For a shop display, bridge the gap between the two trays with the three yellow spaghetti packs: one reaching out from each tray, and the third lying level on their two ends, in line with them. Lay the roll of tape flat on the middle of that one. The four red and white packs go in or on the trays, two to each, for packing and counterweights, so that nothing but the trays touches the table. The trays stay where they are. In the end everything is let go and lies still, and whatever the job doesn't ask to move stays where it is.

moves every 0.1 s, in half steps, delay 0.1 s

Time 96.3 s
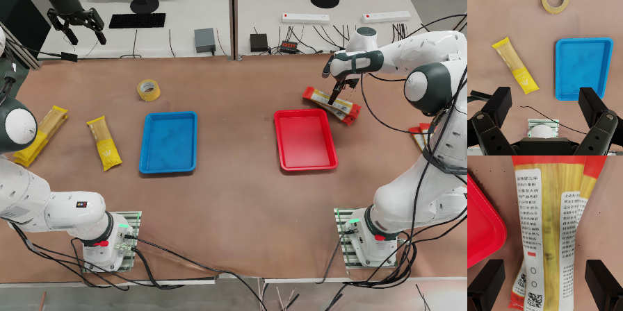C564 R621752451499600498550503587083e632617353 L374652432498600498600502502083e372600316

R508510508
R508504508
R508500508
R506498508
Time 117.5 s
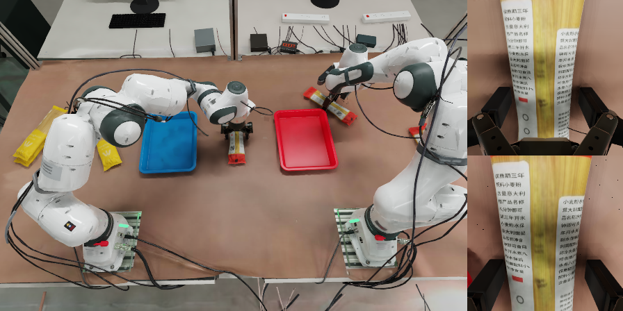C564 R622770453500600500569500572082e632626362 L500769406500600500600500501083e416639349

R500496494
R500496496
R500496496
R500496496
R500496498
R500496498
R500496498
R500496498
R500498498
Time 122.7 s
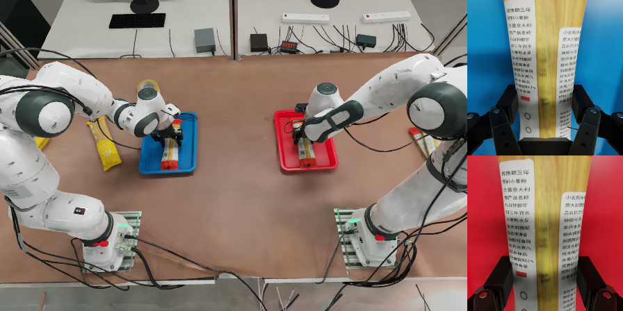C564 R581766396499600498600501504062e619607335 L421768396501600498600500504063e383609335

R483514531 L509496522
R483514531 L509496520
R483514529 L509496520
R483512529 L509496520
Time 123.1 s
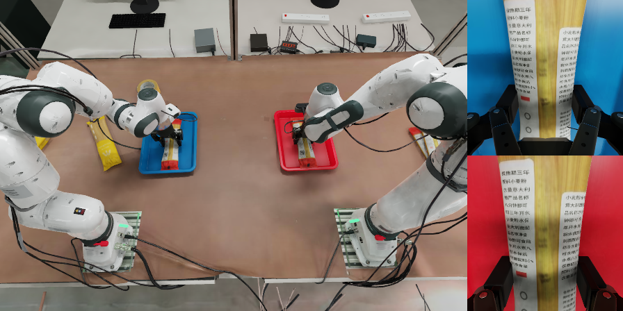C564 R580766397499600498600501504062e619607336 L421768396500600498600500504063e383610336

R483512527 L509496520
R485510521 L509494520
R487508518 L507494516
R490502512 L504494512
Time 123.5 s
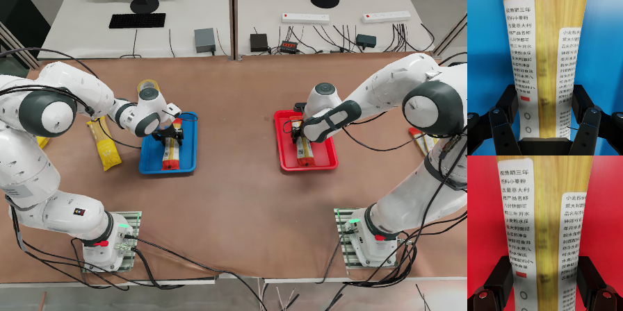C564 R579768399499600499600501504062e618608338 L422769397500600499600500504063e384610336

R494498506 L500494508
R498496502 L498494504
L498494500
L498494498
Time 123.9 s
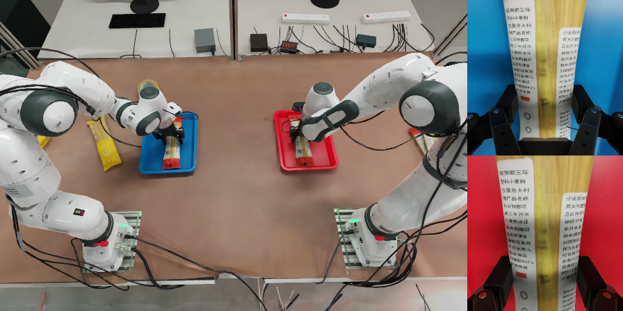C564 R578768400499600500600501504063e617609339 L423768399500600499600500504063e384610337

L498494498
R500496502500500500520 L498494498500500502520
R500496502500500500520 L498496498500500502520
R500496502500500500520 L498496498500500502520
R500496500500500500516 L498496498500500500514
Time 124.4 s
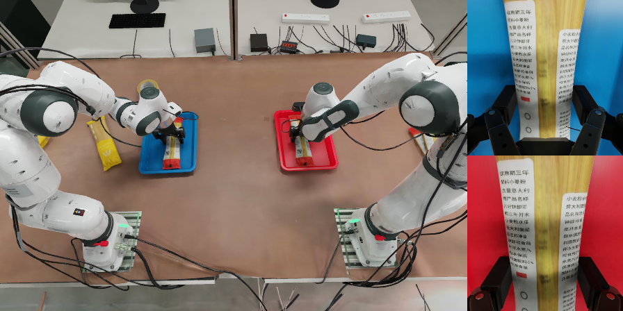C564 R578768401499600500600501504072e617609339 L423768399500600500600500504075e384610336

R502498496500500500505 L494500492
R504500494 L494504488
R504500492 L495506486
R504500492 L494506488
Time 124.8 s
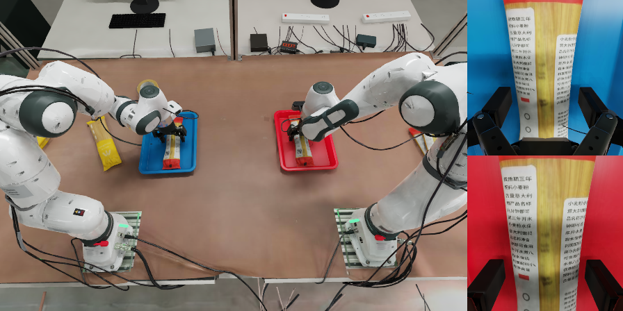C564 R578768401499600500600501504082e617609339 L423767400500600501600500504082e384610336

R504500492 L496506490
R504500494 L498504494
R504500494
R504500494
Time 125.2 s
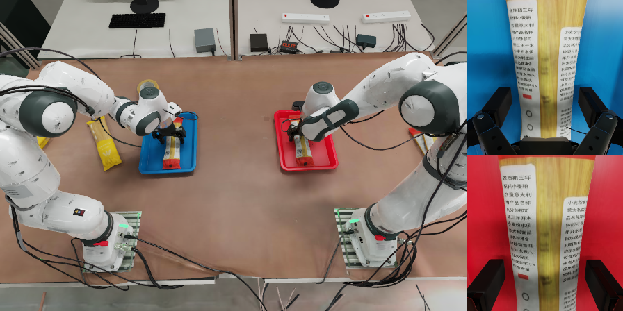C564 R578768401499600500600501504082e617609339 L422768398500600499600500504082e384610336

R504484496 L502482502
R502466498 L502464502
R506424498 L492420504
R510386498 L484382501
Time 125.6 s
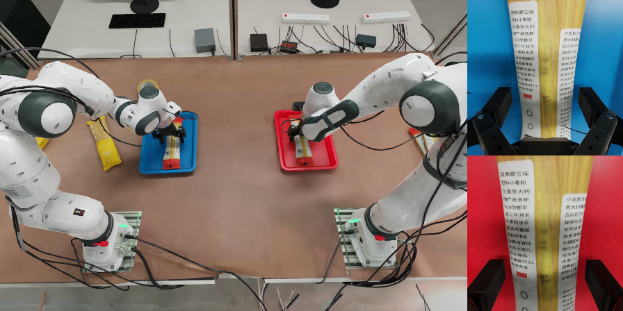C564 R578767401500600499600500504082e618608337 L422766399500600500600500504082e383609334

R550366492 L438372502498504500500
R587360485 L394376502500506500500
R629394475500502504500 L350414502500510500500
R655428466 L328450499500512498500
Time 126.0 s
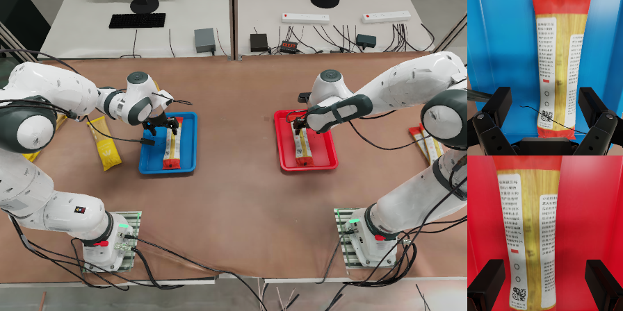C564 R585752401502600500600498504082e623603326 L414749401499600499600501503082e380602322

R668462463500504506500 L320482501500514498500
R668482461500506506500 L322498503498514498500
R664490464500506508500 L328504507498516498500
R657490470502506508500 L333502513500516496500
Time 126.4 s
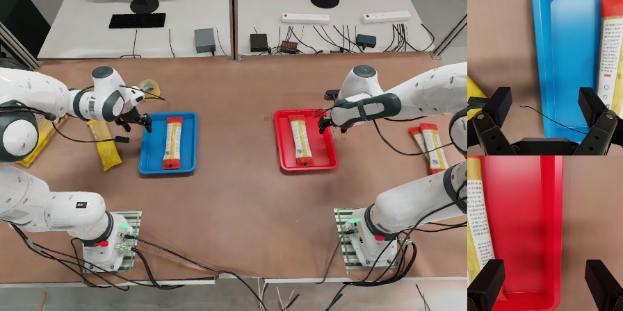C564 R611746397503600498600497501082e630598314 L385745401498600499600502497082e375599313

R657488474504504508500 L335500515500516496500
R657486478506504506500 L333500517500516496500
R659486480508504506500 L333500519500516496500
R661486482508502504500 L331502525500516496500
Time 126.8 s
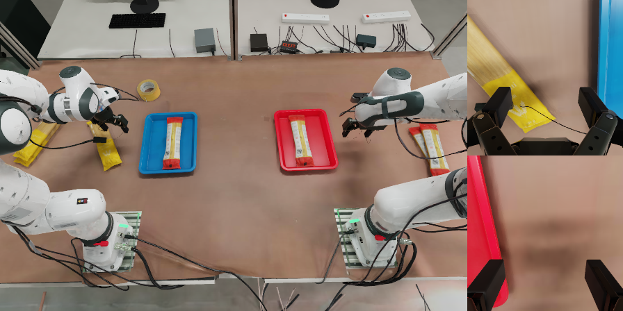C564 R636747393501600497600499496082e635598309 L359745402499600499599501489082e370599313

R663486482508502502500 L331504529500516498500
R665486483506502500500 L329510533498518498500
R667486483506502500500 L326514535496518498500
R669486487506500500500 L322518537496518496500
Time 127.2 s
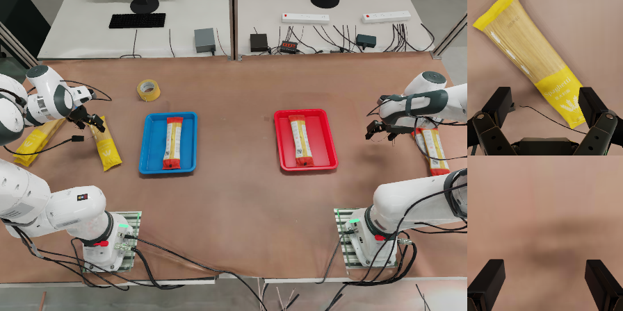C564 R661747388499600497600500492082e639597307 L333743403498600501598502482082e364600315

R672486493506500500500 L320520537496518496500
R676490497504500498500 L318520537496516496500
R678496497502502498500 L318520537498516496500
R676502497 L320520539498516496500
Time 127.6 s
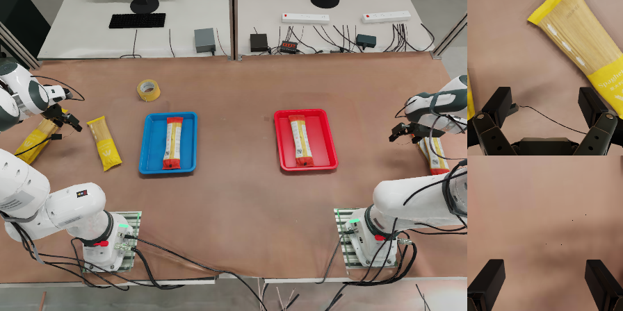C564 R685744384499600500599501490082e643598306 L306743404498600500597502474082e356603322

R662506500498502500500 L330522537498516496500
R646510502 L340522538498514496500
R624512507 L360526536498510496500
R608514508 L379528535498506494500
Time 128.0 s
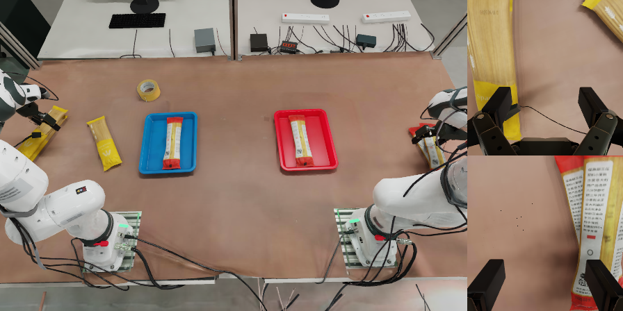C564 R707744381501600500599499488082e647599313 L281743406498600500595502468082e347609329

R592514510 L399532532498504494500
R580516509 L413534531500504494500
R568518511 L429538527
R558518512 L439540524
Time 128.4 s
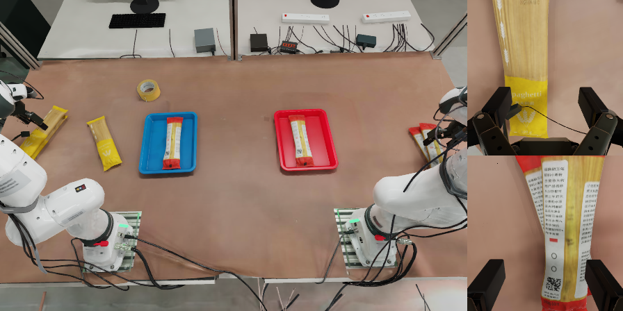C564 R720747380501600498599499488082e651602321 L267744408498600499594502467082e340615334

R546522512 L453542520
R537524513 L461544518
R529524515 L473544517
R523522517506498502500 L481544515
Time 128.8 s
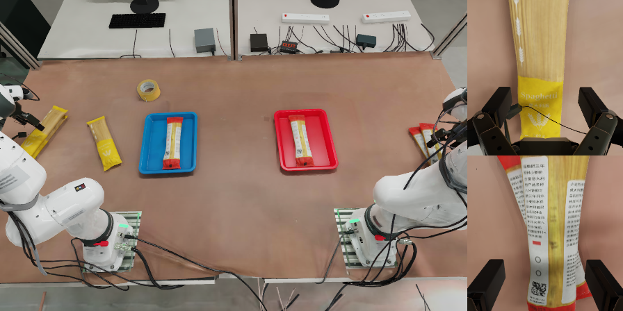C564 R724750379500600497599500488082e653604326 L261748409498600499594502466082e336619337

R519520521506498502500 L487540516
R517518521506498500500 L487538516
R517512523506498500500 L487530516
R517508523506498500500 L487526516
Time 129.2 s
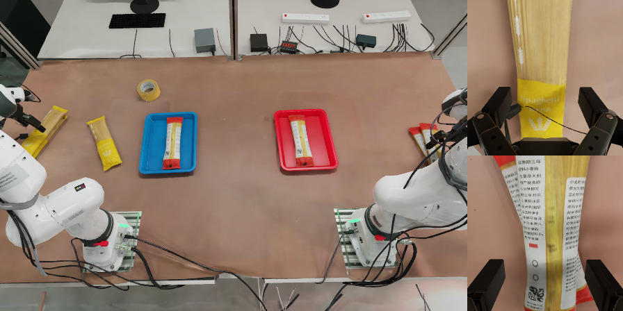C564 R725752379500600497599500488082e654605328 L261751409499600498594500466082e335620338

R517504523508498500500 L487522516
R517502521508498500500 L487520516
R517502521508498500500 L487520516
R517502521506498500500 L487522516
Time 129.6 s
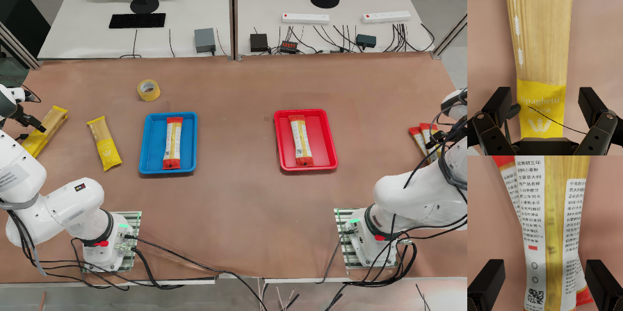C564 R725753379500600497599500488082e654605329 L260751409499600498594500466082e335621339

R515502517 L487520514
R512504512 L492516512
R506504506 L496510510
L500502506
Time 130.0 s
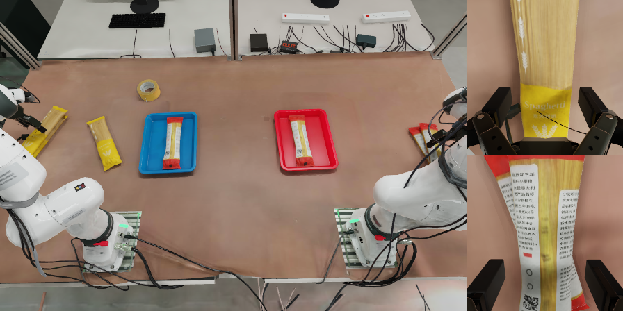C564 R727753381500600499599500489082e655606330 L259754410500600499594500465082e333623340

L502496504
L504494500
R498496500 L504494498
R498496500 L504496496
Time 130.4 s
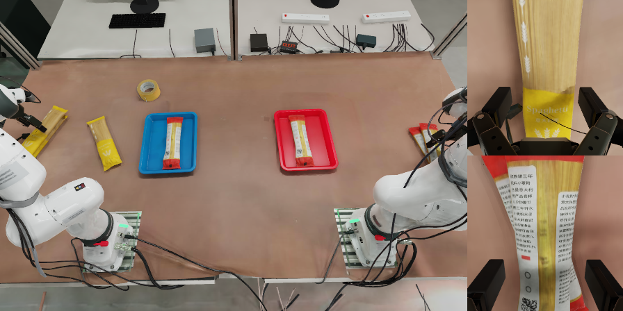C564 R727754381500600499599500489082e655607331 L259754412500600500594500465082e333624340

R498496500 L504496494
R498496500 L504496494
R498496500 L504496494
R498496500 L504496496
R496496500 L504496496
R496496500 L504496496
R496496500 L504498494
R496496500 L504498494
R496496500 L504500496
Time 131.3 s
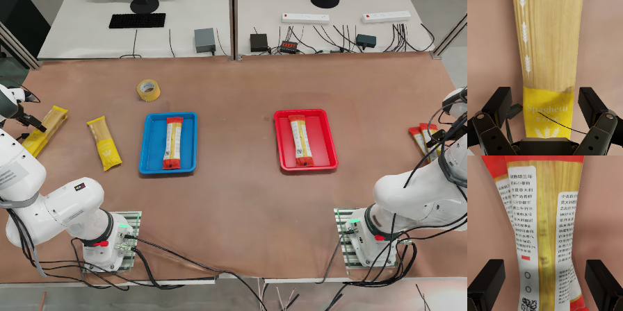C564 R727754381500600499599500489082e655607331 L259754412500600500594500465082e333624340

R496496500
R496498498
R496498498
R496500496
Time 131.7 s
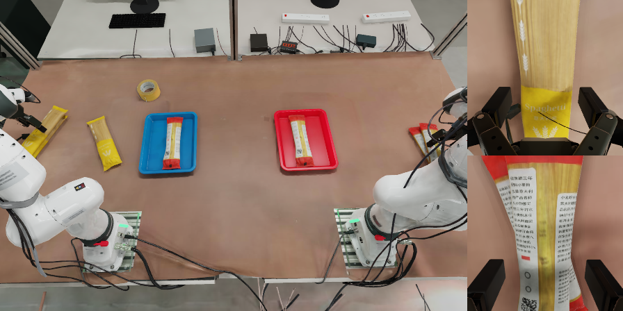C564 R727753382500600500599500489082e655606331 L259754411500600500594500465082e333623340

R496502496
R496502496
R494512496 L498512500
R494524496 L498524500
R496532496 L498532500
R500536500 L496538502
R506538500 L494540506
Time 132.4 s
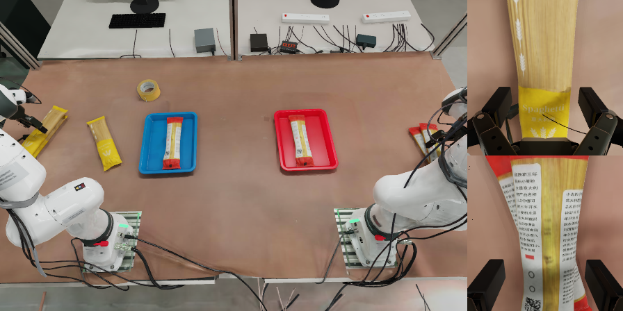C564 R726754381499600500599501488082e655606331 L260755410501600499594499465082e333623340

R510536500 L492534508
R512538500 L492532508
R514538501 L492532508
R514538501 L492532508
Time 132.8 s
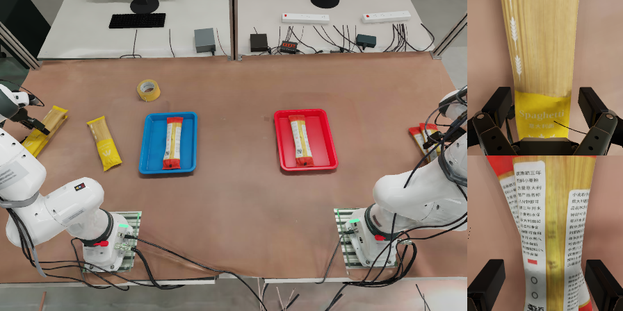C564 R725757381499600500599501488082e655607332 L260758410500600499594499465082e332625341

R514538501 L490532508
R514532501 L490526508
R514526501 L490522508
R514520503 L492516510
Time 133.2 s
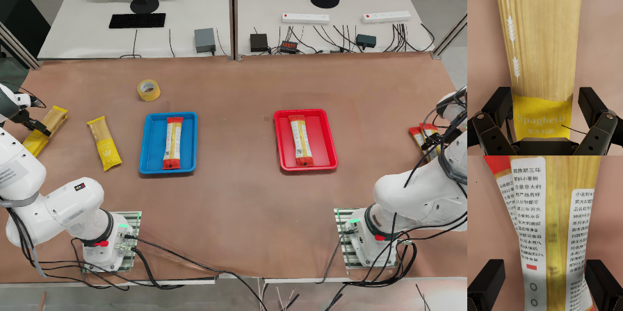C564 R725760381499600500599501488082e656608334 L260761410500600499594499465082e332626341

R514518503 L492514510
R512518502 L492512510
R510514502 L490512510
R510508504 L492512508
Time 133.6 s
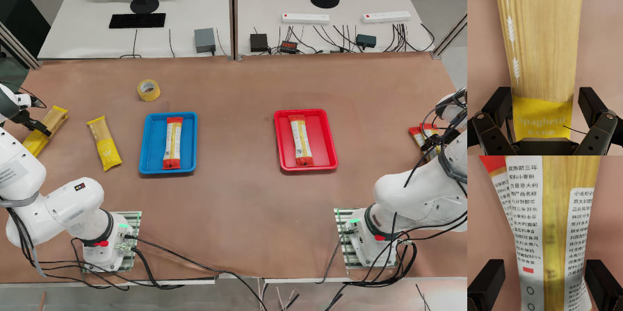C564 R726761381499600500599501488082e657609335 L260761410500600499594499465082e331626342

R508500506 L492510508
R506496506 L492506508
R502494504 L494502506
R498494500 L496500504
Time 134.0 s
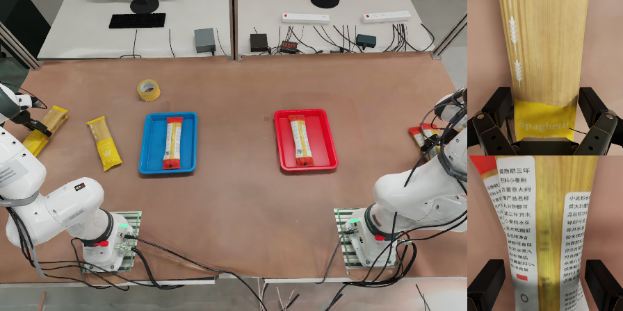C564 R727763381500600499599500489082e658610337 L259763411500600500594500466082e331627342

R496496498
R496496496
R496496496 L504498498
R496496496 L504498498
R494496498 L504498498
R494496498 L504498496
R496496498 L502498496
R496496498 L502498496
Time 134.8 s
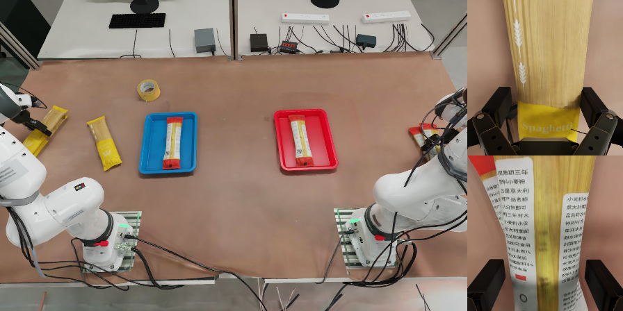C564 R727762381500600499599500489082e658610337 L259763412500600500594500465082e330628343

R496496500 L502498496
R498496500 L504498496
R498496500 L502498496
R498496500 L502498498
L502496498
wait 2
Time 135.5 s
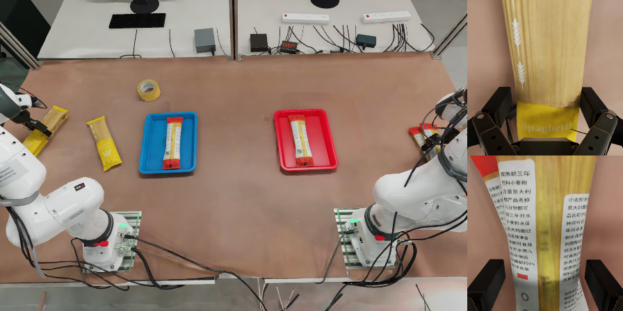C564 R727762382499600500599500489082e658610336 L259763411500600500594500465082e330628343

R498502496
R498502496
R498502496500500500460 L502496498500500500460
R498502496500500500460 L502498498500500500460
R500502498500500500460 L502498498500500500460
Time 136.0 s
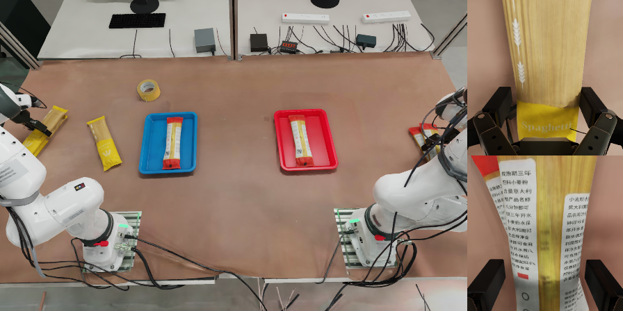C564 R727762381499600499599501489076e658610336 L259763411500600499594499465076e330628343

R500500498500500500460 L500502500500500502460
R500502498500500500460 L500502500500500502460
R500504498500500500460 L500502498500500502460
R500504498500500500460 L500502498500500502460
